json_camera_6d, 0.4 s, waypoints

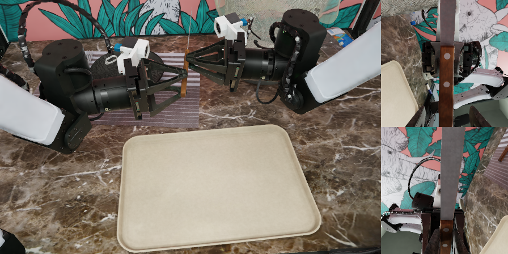R 4 -122 554, -100 -6 1, -2 44 90, 13. L -19 -76 529, 98 -17 14, 4 -46 -89, 47. Camera 551, -1 -66 -75
{"right": {"position": [0.004, -0.122, 0.554], "rotation": [0.056, -0.898, 0.437, -0.018, 0.436, 0.900], "gripper": 0.013}, "left": {"position": [-0.019, -0.076, 0.529], "rotation": [-0.216, -0.870, 0.444, 0.042, -0.462, -0.886], "gripper": 0.047}}

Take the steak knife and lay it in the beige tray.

{"right": {"position": [0.008, -0.118, 0.550], "rotation": [0.031, -0.894, 0.446, -0.009, 0.446, 0.895], "gripper": 0.000}, "left": {"position": [-0.029, -0.076, 0.527], "rotation": [-0.224, -0.870, 0.440, 0.043, -0.459, -0.887], "gripper": 0.050}}
